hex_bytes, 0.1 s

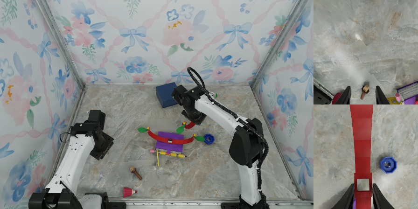R 195 749 500, 32 91 26, 73 -6 -69, 28. L -228 757 338, 1 99 16, 52 -14 84, 37. Camera 881, 0 78 62, 100 0 0

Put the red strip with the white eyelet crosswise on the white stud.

7977BF7AF83C7F0776BE1800800800800800800950
